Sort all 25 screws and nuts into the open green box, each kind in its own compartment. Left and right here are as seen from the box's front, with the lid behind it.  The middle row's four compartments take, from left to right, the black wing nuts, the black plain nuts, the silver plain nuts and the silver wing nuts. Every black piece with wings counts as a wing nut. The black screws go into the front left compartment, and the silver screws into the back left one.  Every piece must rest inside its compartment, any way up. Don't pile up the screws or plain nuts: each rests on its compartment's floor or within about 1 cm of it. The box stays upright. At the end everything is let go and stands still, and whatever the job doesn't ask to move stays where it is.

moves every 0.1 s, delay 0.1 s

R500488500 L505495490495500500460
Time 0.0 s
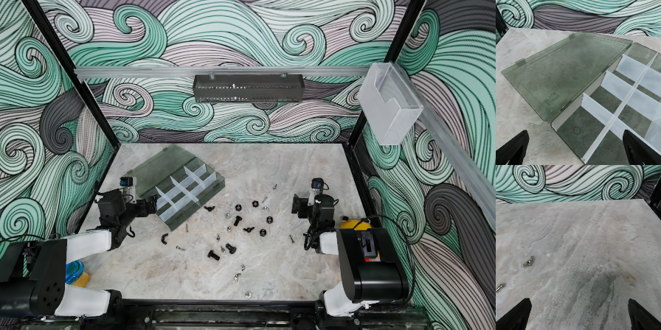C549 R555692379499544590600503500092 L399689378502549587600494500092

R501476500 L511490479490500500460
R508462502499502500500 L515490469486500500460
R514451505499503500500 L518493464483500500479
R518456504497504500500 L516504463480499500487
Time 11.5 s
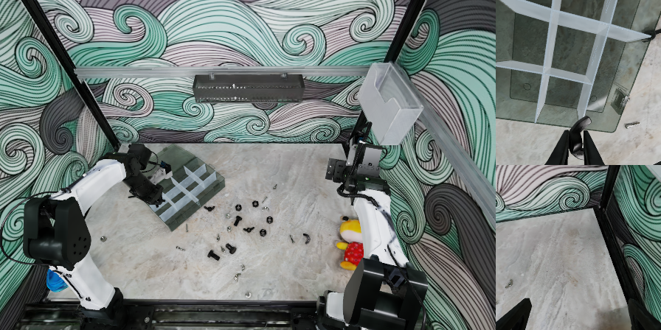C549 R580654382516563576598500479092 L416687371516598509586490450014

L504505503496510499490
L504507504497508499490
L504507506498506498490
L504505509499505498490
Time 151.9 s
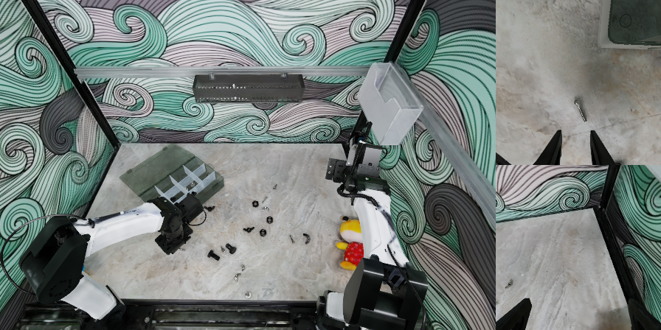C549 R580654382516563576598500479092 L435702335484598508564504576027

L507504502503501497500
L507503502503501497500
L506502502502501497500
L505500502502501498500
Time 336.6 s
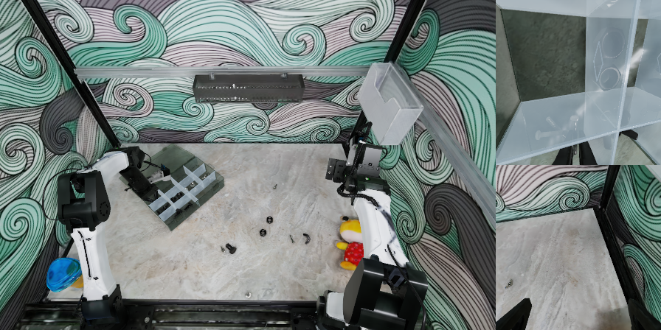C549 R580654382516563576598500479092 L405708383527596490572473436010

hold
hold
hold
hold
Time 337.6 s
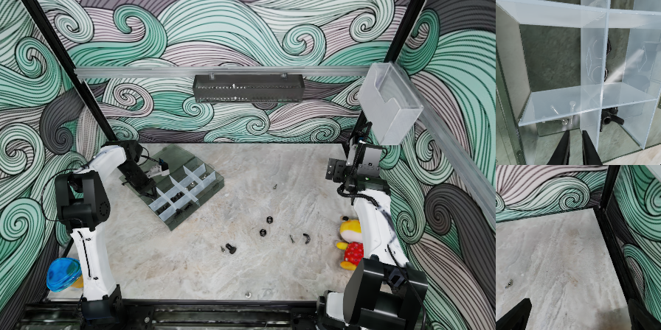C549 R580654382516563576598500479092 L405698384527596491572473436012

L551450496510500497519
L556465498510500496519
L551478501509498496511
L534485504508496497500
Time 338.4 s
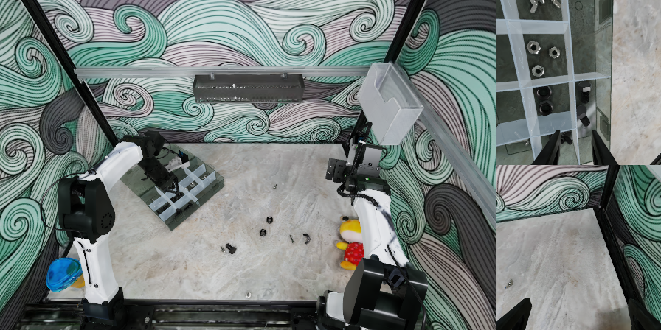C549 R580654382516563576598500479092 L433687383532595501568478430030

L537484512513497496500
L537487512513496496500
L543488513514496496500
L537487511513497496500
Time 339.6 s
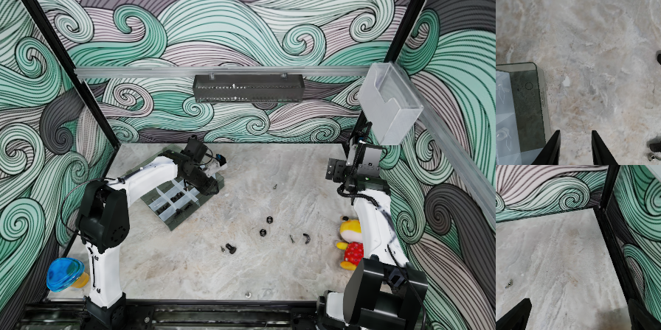C549 R580654382516563576598500479092 L467689385541589520566487426030

L537500514511495497500
L537503516511495497500
L541503518512494496500
L537498517512495496500
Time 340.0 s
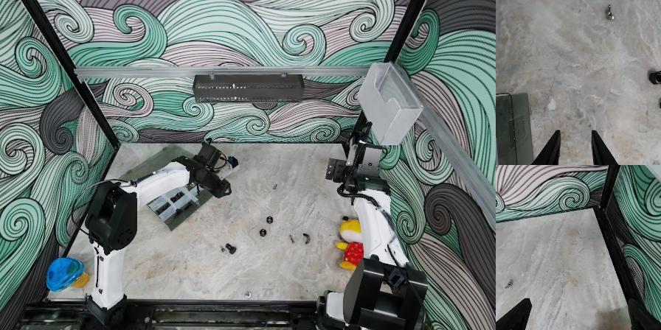C549 R580654382516563576598500479092 L480693385542587526566490425030

L539493518513495495500
L542489521514495494500
L548489523515494493500
L541488521514495493500
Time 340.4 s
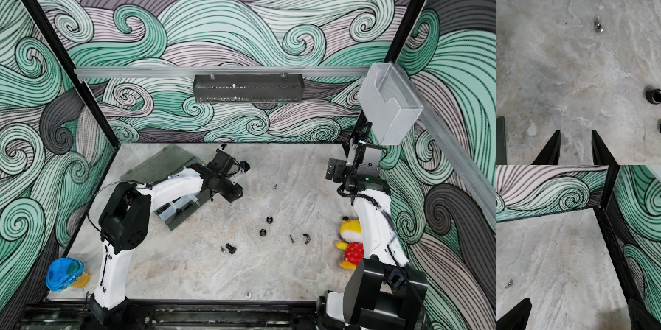C549 R580654382516563576598500479092 L490696385544585530566493425030

L541489519513495493500
L542489521514494493500
L546489524515494492500
L541488520513495493500
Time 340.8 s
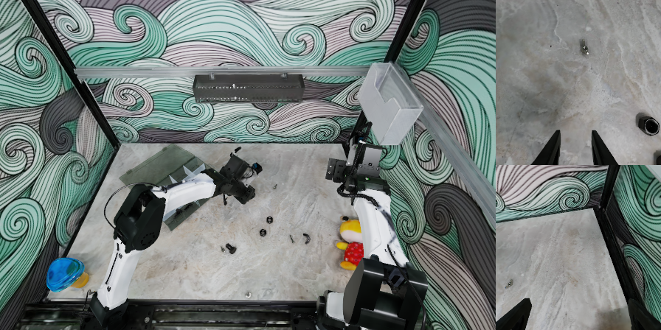C549 R580654382516563576598500479092 L502699387546581536566496425030

L534492520511495494500
L526492523509495494500
L521494526509494495500
L518494523508495495500
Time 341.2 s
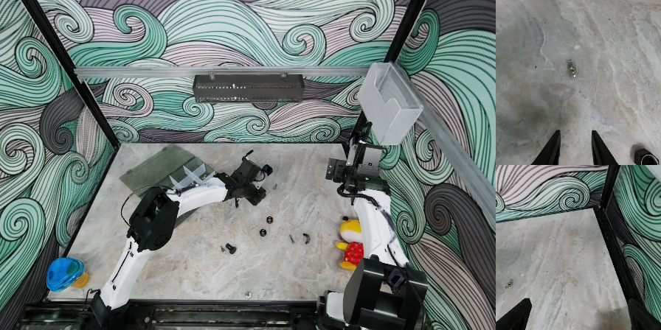C549 R580654382516563576598500479092 L511702389548578540566497425030

L516493520507496496500
L516491517507496496500
L515489516507496496500
L514489514507496496500
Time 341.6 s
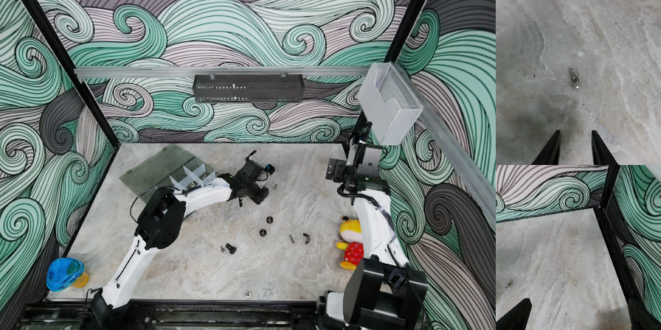C549 R580654382516563576598500479092 L514705393548577541567498426030

L514491513506497496500
L514491513506497496500
L513489513506497496500
L511487511506497496500
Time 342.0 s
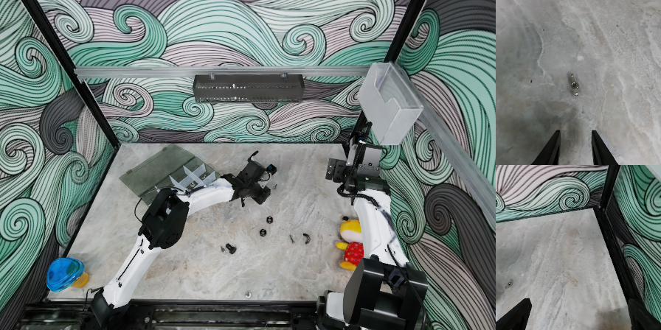C549 R580654382516563576598500479092 L516707394548577542567498426030

L509485510506497497500
L509485509506497497500
L509485509506497497500
L508487508505497497500
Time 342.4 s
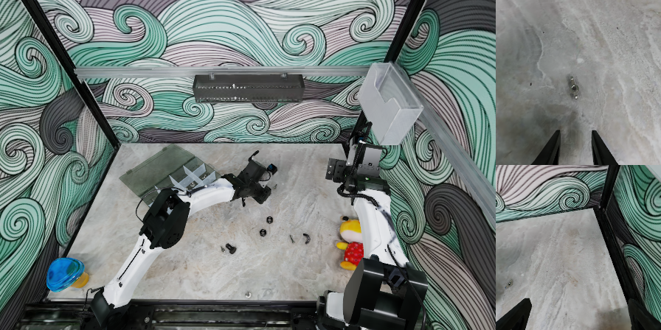C549 R580654382516563576598500479092 L517707394549576542567498426030

L507487508505497497500
L507487509505497497500
L507487509505497497500
L507487509505497497500
L507487509505497497500
L507487509505497497500
L506489507505497497500
L505492505504498498500
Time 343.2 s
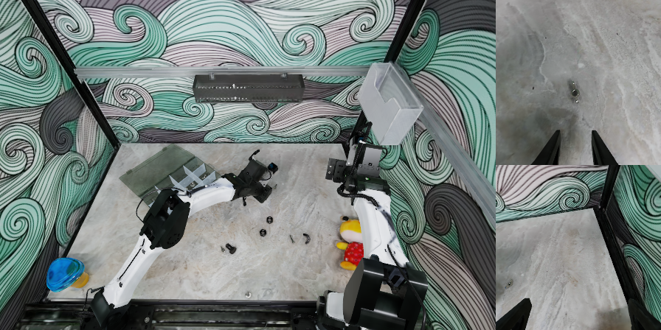C549 R580654382516563576598500479092 L518705395549575545568499427030

L503495503503499498500
L502497503
L501497503
L500498502
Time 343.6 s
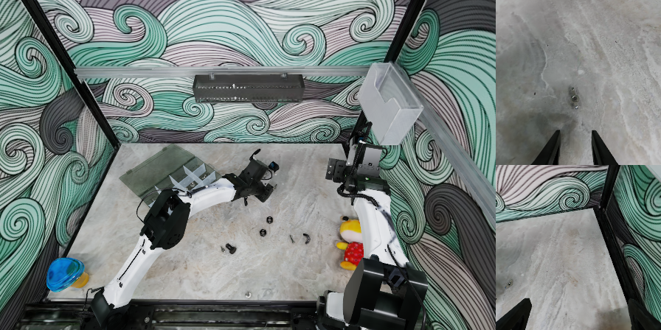C549 R580654382516563576598500479092 L518704396550574546568499427030

L500499502
hold
hold
hold
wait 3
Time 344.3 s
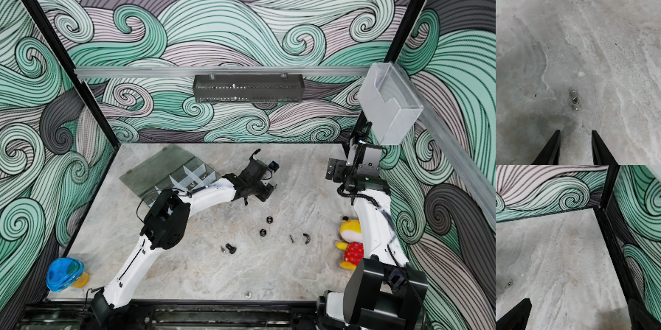C549 R580654382516563576598500479092 L519703396550573547569500427030

hold
L498501499
L498502499
L498502499
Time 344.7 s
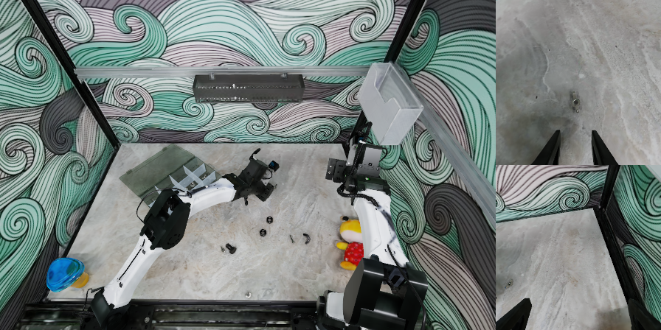C549 R580654382516563576598500479092 L519703396550572547569500427030

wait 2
L503508504499499501500
L507513508
L510516510499498501500
L508517508
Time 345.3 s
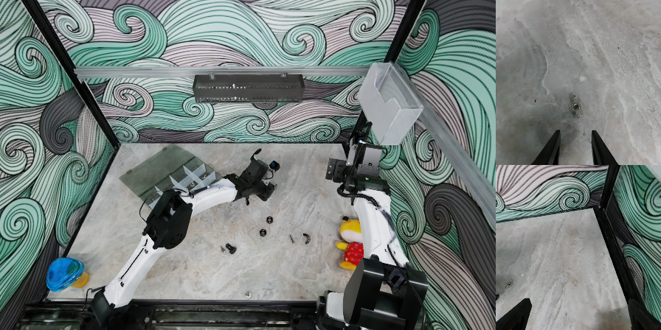C549 R580654382516563576598500479092 L521705398550572548569500428030

L506514505498498502500
L505508504
L505506503
L505506502
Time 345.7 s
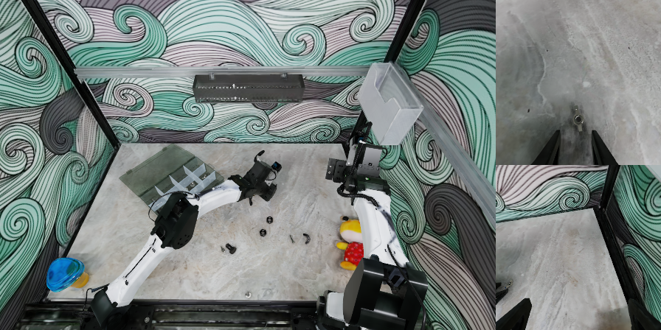C549 R580654382516563576598500479092 L523710401549572549571500429030

L505507501499499501500
L504509501
L503508499
L502504499
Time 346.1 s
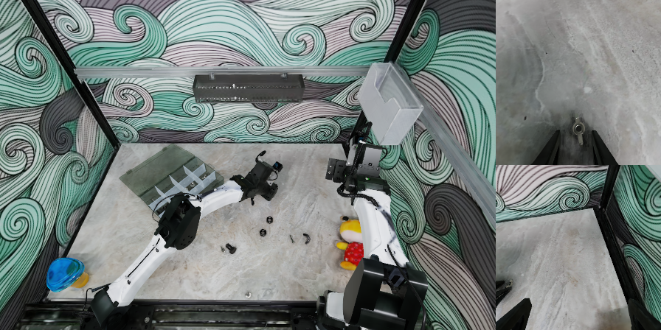C549 R580654382516563576598500479092 L524712403549572549571500430030

L501501498
L500501497
L500502498
L500502498
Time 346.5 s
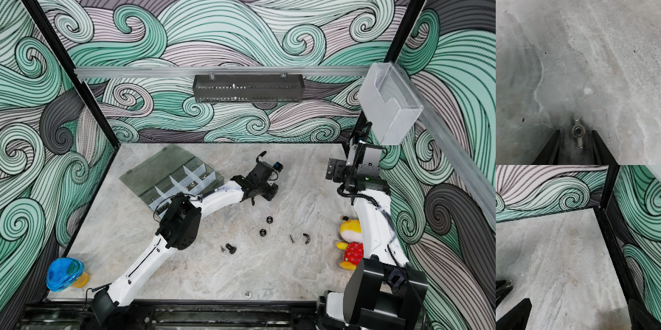C549 R580654382516563576598500479092 L524712403549572550572500430030

L500502497
L500502498
L500502498
L500501497
L500502498
L500502498
L500501498
L500502497
L500501497
L500501497
L500502497
L500502498
L500502497
L501502497
L500502497
L500502498
L500501498
L500502497
L500501498
L500502497
L500502497499500501471
L500502498499500501471
L500502497499500501488
L501502497
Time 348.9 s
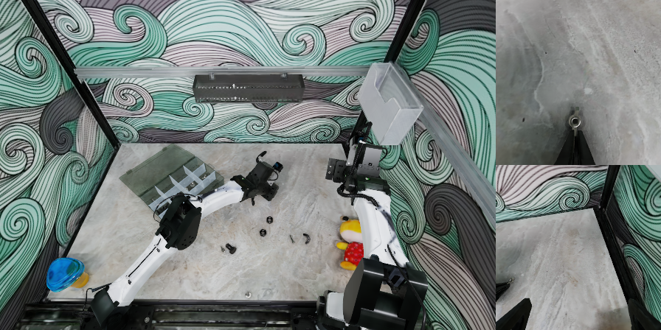C549 R580654382516563576598500479092 L524712403549572550572500430004

L501502497
L501502497
L501502497
L500501497
L500502498
L500501498
L500501498
L500501498
L500501498
L500501498
L500501498
L500501498
hold
L500501498
L500501498
L501501498
L500501498
hold
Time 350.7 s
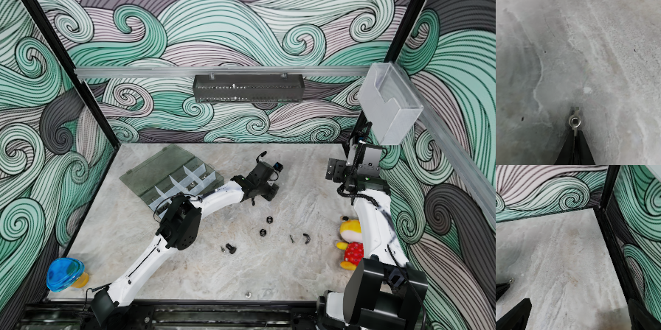C549 R580654382516563576598500479092 L524712402548572549572500430004

hold
hold
L500489500
L500476500501500499498
L487462502501499501498
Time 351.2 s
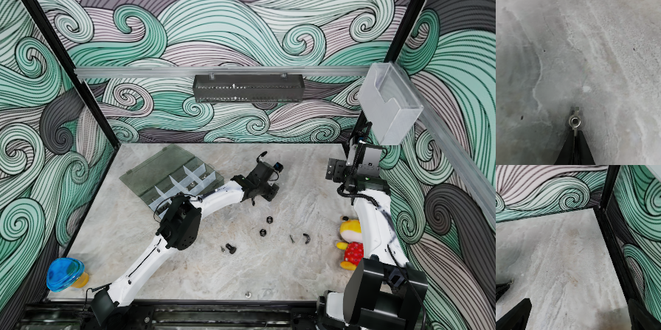C549 R580654382516563576598500479092 L524712402548573549572500430004

L473452505501498502498
L461447508500496504498
L455444512501496504498
L450449517502495505498
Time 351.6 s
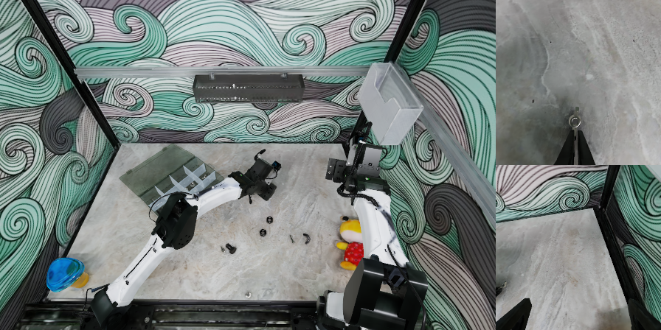C549 R580654382516563576598500479092 L519707401544577547573500431004

L445462515500495507498
L446472511499496509498
L448474507499497509498
L449471506499497509498
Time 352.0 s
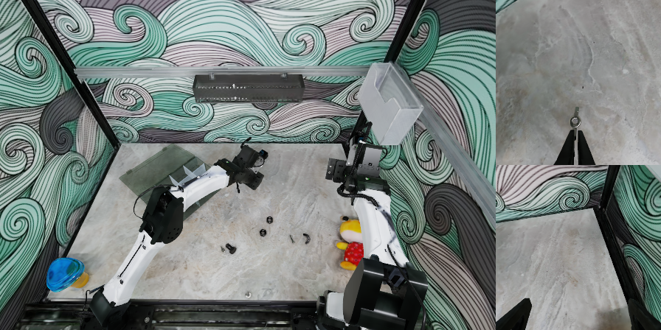C549 R580654382516563576598500479092 L505699406536580548577504436004

L449467507499497509498
L449464508500497508498
L447464508500497508498
L448462509501497508498
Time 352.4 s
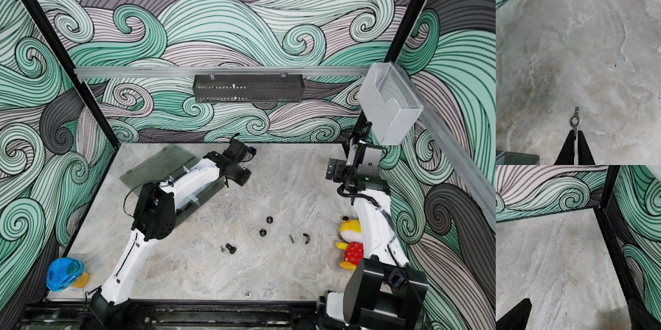C549 R580654382516563576598500479092 L491697408526585545579509439004

L448462508501497508498
L448464508501498509498
L448465508501498509498
L448465509501498509498
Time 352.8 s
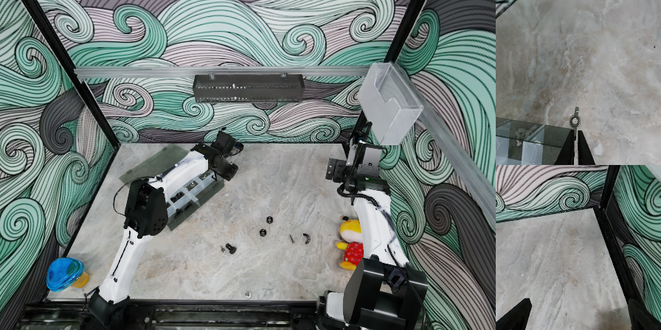C549 R580654382516563576598500479092 L474694411515589543580515442003

L447467508501498508498
L448469508501498508498
L452472506501498508498
L462473505502499506498
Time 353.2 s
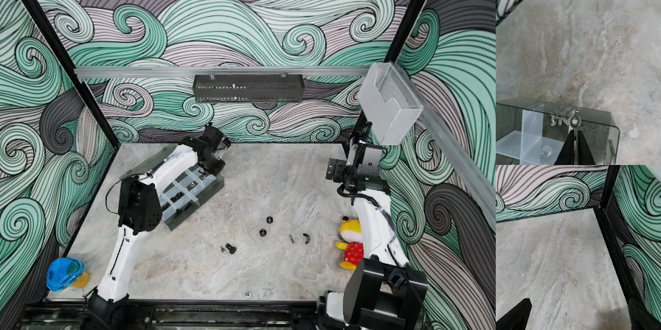C549 R580654382516563576598500479092 L461692413507591541581519444003

L471479503502500505498
L478484502501501504498
L482487502501501503498
L483489502
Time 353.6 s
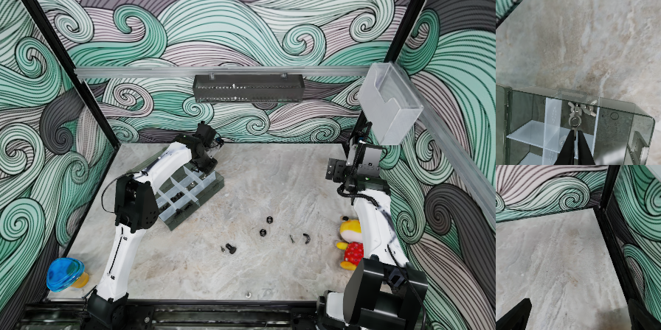C549 R580654382516563576598500479092 L454693415502592539580522444003

L484491502501500502498
L484493502
L485495501500500503498
L486497501
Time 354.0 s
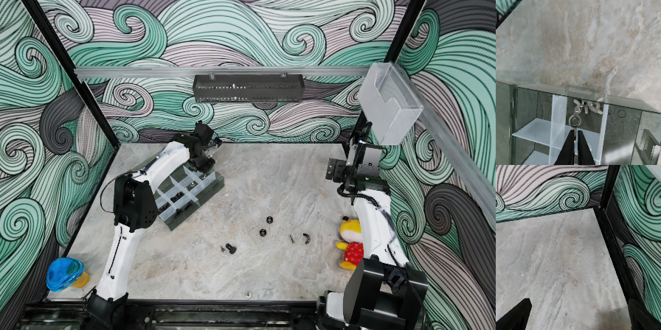C549 R580654382516563576598500479092 L451693415500592539580523444003

L486498501
L487498501
L489498501
L491495502
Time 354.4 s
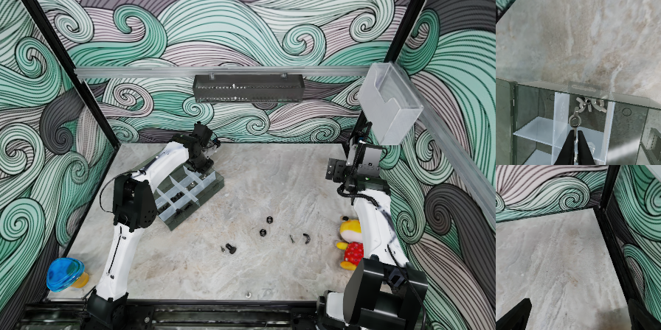C549 R580654382516563576598500479092 L450694415499592538579524444003

L492494502
L493494502
L493494502
L493494502
L493494502
L493494502
L493494501
L495493501
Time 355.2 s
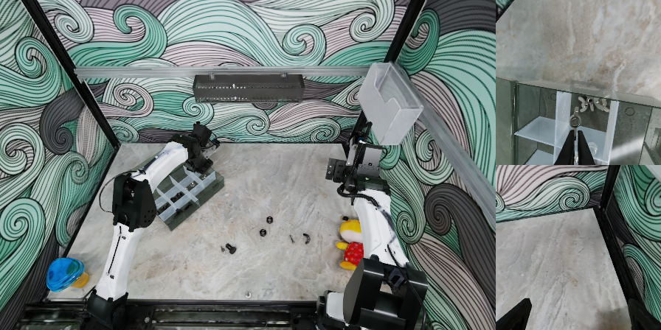C549 R580654382516563576598500479092 L449695415499593538579524444003

L497491501
L498490501
L498490501
L498490501
L498490501
L498490501
L498491501
L498491501
L498490501
L498490501
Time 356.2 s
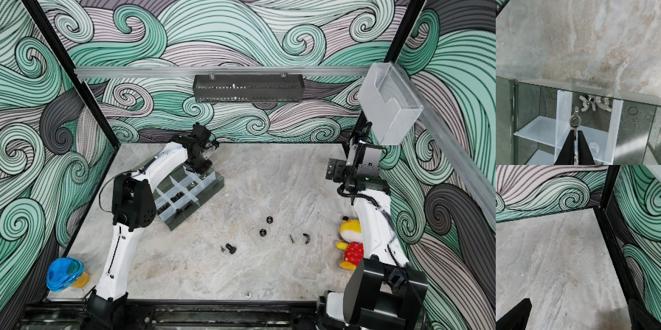C549 R580654382516563576598500479092 L448695415498593538579524444003

L498490501
L498490501
L498489501
L499489501
L498489501
L498498501
L499505501
L498509502
L499506504
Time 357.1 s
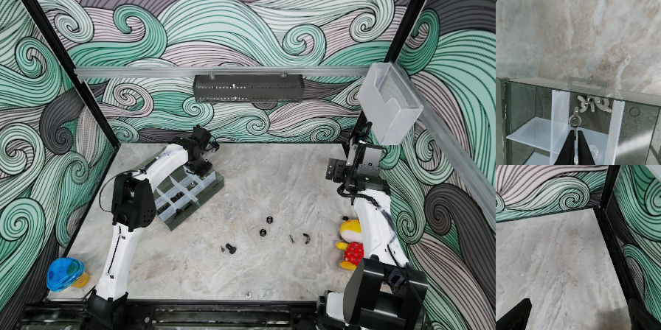C549 R580654382516563576598500479092 L448700414497593536579524443003

L500501506504499499498
L500500506504499499498
L500500505503499499498
L500501503
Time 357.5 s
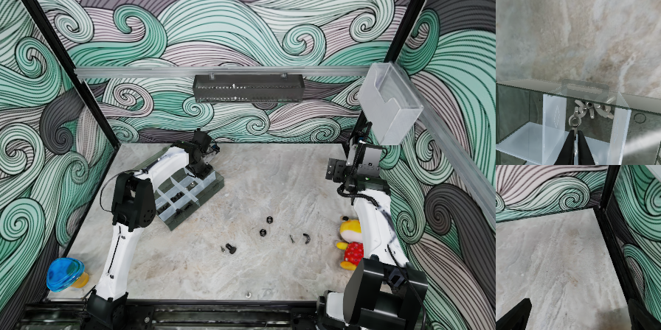C549 R580654382516563576598500479092 L448702415498593537579525444003

L500502503
L499504502
L499502502
hold
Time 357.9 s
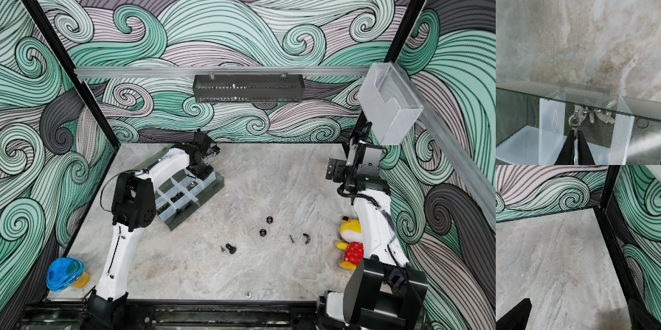C549 R580654382516563576598500479092 L448704415498592538579525444003

L499499501
L499498501
L499498501
L499497501
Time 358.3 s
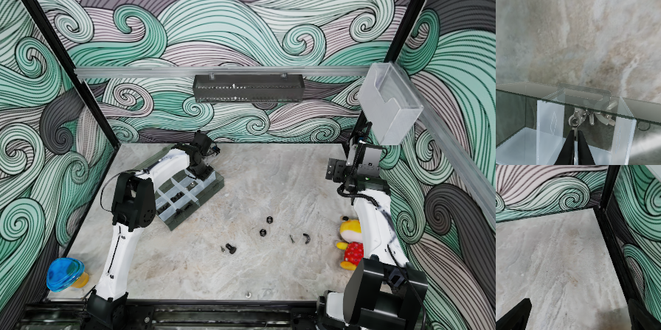C549 R580654382516563576598500479092 L448705415498592538579525444003

L499497501
L499497501
L499497501
L499497501
L499497501
L499497501
L500498500
L500497500
L500497500
L500498500
L500498500
L500497500
L500498500
L500498500
L500498500
L500498500
L500498500
L500498500
L500498500
L500498500500500500514
L500498500500500500508
L500498500500500500505
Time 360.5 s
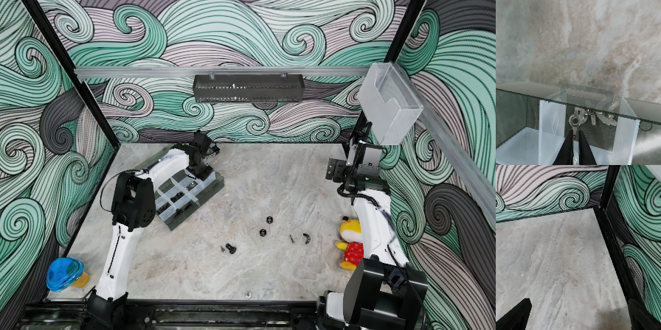C549 R580654382516563576598500479092 L448705416498592539579525444013

L500498500
L500498500
L500498500
L500498500
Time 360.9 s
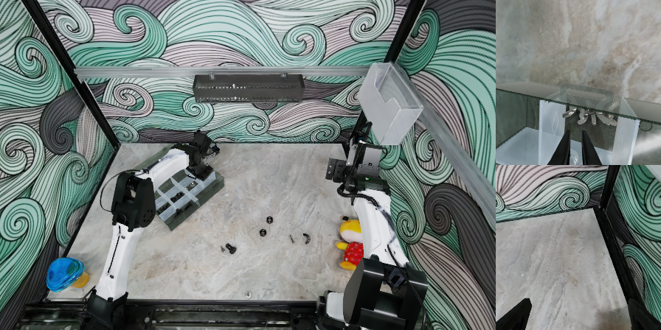C549 R580654382516563576598500479092 L448704416498592539579525444011

L500485500
L500473500501500500500
L503453498503500499500
L504439495503499498500
L515448484502497497500
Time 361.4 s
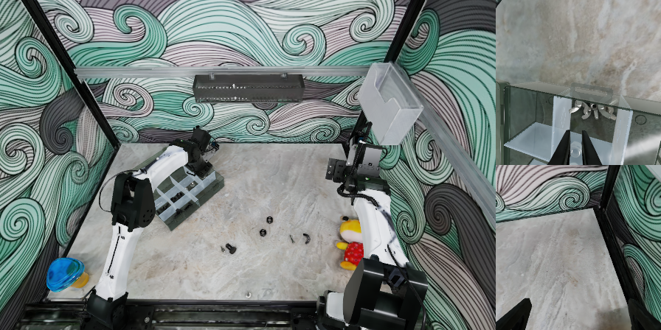C549 R580654382516563576598500479092 L448698416498592540579526445011

L525462475502494496500
L532482465499493496500
L539499460497492496528
L539507462497491495528
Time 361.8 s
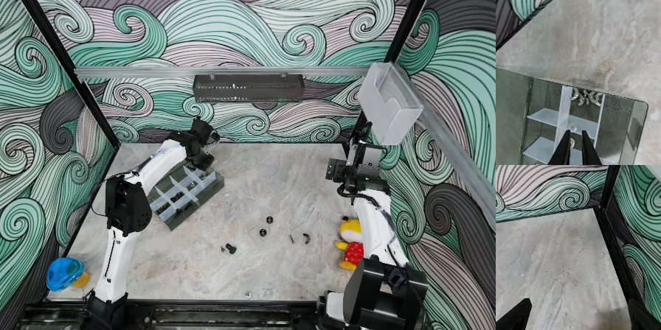C549 R580654382516563576598500479092 L454684411500590544583525450017

L535507464498489495516
L523502477500491496500
L524498481502491495500
L527497479503490494500
